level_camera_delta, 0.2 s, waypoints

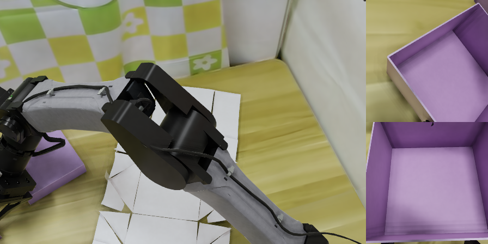R -342 684 302, -53 70 -48, -67 0 74, 60. L -443 681 208, 19 70 69, 94 -32 7, 0. Camera 726, 0 82 57, 100 0 0

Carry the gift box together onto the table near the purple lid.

R508501506501502496501 L493494493497500496500
